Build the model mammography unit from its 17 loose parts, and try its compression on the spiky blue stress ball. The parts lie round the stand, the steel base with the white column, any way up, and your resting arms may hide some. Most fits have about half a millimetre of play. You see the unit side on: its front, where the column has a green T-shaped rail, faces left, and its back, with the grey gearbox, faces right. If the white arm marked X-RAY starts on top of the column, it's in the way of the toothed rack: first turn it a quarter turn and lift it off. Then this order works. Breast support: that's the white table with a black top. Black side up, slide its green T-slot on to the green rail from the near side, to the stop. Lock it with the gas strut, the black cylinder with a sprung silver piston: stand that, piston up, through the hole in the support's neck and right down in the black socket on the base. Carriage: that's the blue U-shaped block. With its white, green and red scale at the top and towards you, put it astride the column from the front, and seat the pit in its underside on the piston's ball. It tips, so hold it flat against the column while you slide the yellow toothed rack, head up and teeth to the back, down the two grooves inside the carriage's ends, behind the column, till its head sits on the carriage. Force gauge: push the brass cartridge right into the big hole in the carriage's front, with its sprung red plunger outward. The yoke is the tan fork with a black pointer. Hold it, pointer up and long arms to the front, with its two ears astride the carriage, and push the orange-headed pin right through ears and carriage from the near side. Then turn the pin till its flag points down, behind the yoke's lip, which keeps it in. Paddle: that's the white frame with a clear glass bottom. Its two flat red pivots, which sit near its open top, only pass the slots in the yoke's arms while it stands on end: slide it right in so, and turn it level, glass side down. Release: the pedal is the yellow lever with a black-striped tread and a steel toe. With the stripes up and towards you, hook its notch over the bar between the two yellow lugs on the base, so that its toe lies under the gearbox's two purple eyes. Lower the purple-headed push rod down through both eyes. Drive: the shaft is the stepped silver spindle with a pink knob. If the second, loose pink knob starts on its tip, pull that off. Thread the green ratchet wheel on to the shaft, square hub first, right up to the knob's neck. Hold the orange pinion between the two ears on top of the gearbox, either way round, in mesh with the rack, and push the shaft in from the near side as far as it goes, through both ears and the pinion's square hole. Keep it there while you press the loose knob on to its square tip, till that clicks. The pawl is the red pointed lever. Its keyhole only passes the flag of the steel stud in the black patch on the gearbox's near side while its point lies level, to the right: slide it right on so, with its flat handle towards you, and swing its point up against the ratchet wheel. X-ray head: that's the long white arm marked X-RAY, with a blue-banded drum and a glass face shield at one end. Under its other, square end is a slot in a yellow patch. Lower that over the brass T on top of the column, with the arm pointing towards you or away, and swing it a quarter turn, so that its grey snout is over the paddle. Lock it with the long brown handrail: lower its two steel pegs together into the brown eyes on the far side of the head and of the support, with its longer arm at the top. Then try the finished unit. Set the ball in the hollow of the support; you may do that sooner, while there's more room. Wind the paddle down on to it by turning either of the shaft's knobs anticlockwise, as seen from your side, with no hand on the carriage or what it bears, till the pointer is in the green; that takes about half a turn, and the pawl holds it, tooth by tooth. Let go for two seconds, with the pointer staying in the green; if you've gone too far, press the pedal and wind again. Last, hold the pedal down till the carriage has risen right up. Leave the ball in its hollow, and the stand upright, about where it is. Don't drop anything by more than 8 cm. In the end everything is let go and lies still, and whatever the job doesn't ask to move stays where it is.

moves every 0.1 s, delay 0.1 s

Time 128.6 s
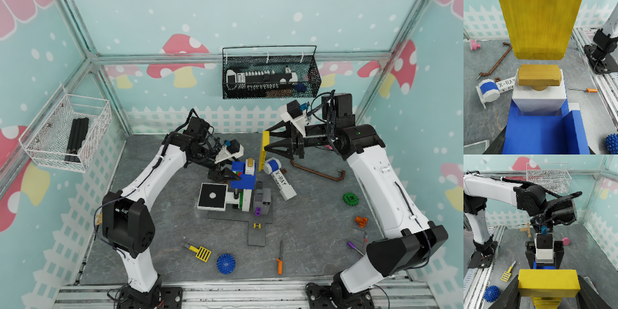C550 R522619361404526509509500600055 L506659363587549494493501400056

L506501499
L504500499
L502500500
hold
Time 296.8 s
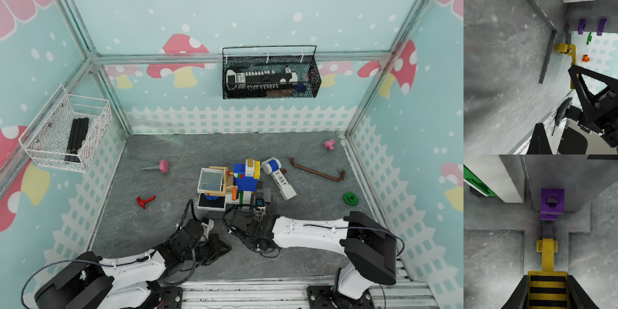C550 R523712334505588547600498493039 L498711318580556524552417520000

hold
hold
hold
hold
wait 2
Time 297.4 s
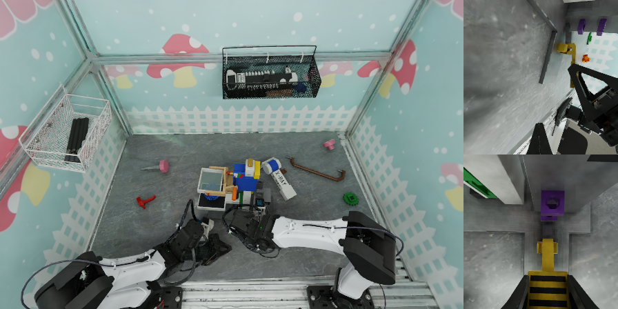C550 R523712334505587548600498493039 L498711318580556524552417520000

hold
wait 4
R500503497503499500490
R500504497505499500490
R500506497508499500490
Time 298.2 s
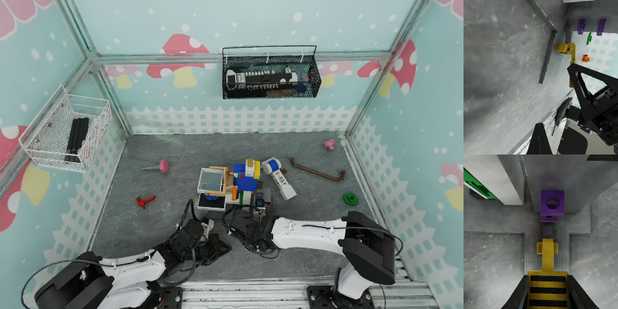C550 R523712334505586550600498493039 L498711318580556524552417520000

R499506497508500500490
R499506498508500500490
R499506498508501500490
R500506500508501500490
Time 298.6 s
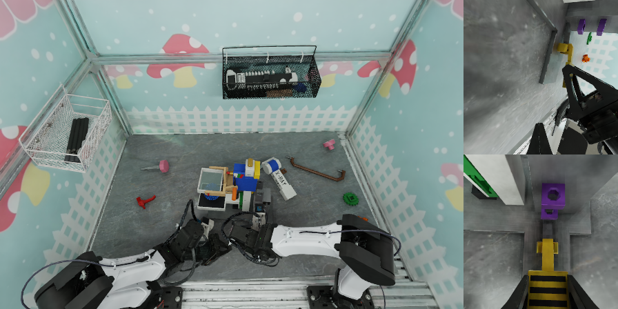C550 R523714333506581559600498494039 L498711318580556524552417520000

R500506500508501500490
R500506500508501500490
R499506500507500500490
R500505500505500500490
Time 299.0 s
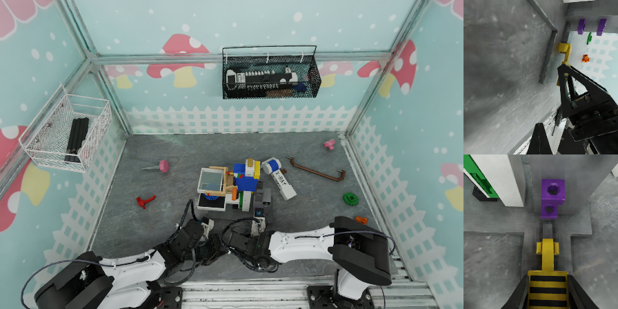C550 R523716333506575566600497493039 L498711318580556524552417520000

R500505500504501501490
R500504500
R500503500
R500502500
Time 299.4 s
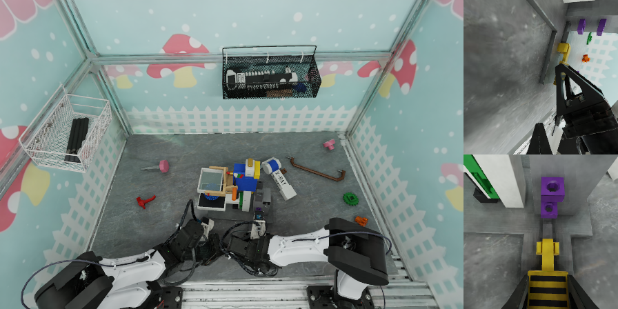C550 R523717333506571570600498493039 L498711318580556524552417520000

R500502500
R500502500
R500502500
R500502500
R500502500
R500502500
R499502500
R499502499
R499502499
R499502499
R499502499
R499501500
R500501500
R500501500500500500514
R499501500500500500510
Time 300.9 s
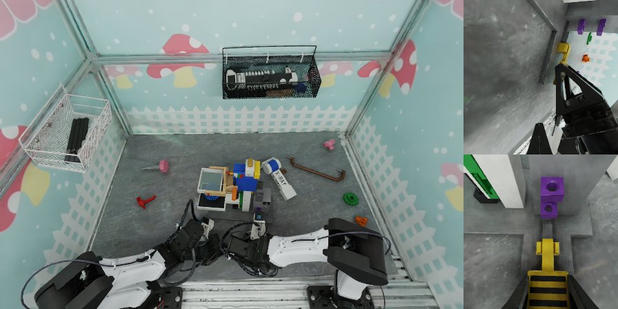C550 R523717333507571570600498493039 L498711318580556524552417520000

R499500500500500500509
R501497500
R501494501
R501494501
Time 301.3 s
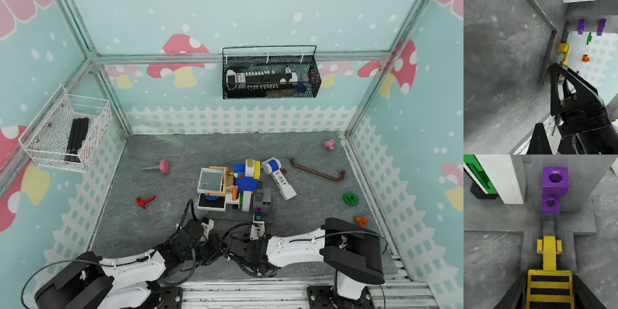C550 R523718333507572569600498493049 L498711318580556524552417520000

R501494501
R501494501
R500494501
R500495501
R500496501
R500498501
R500498501
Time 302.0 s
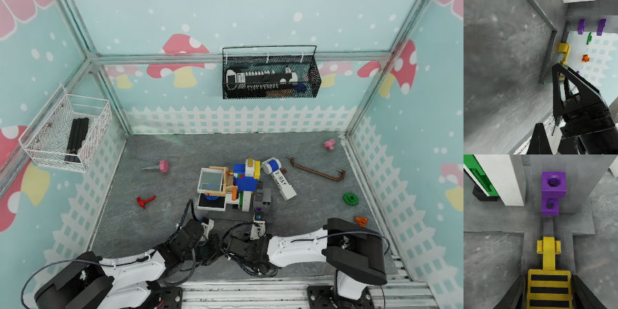C550 R523718333506572569600498493049 L498711318580556524552417520000

R499498501
R499498502
R499498502
R499498501
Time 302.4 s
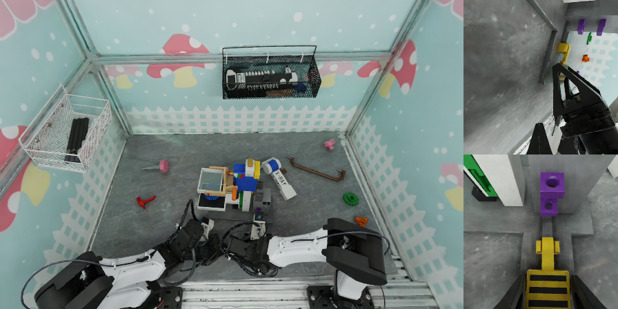C550 R523717333507571570600498492049 L498711318580556524552417520000

R498499501
R498499500
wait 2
R499489491
R499480480
R512475477495496498500
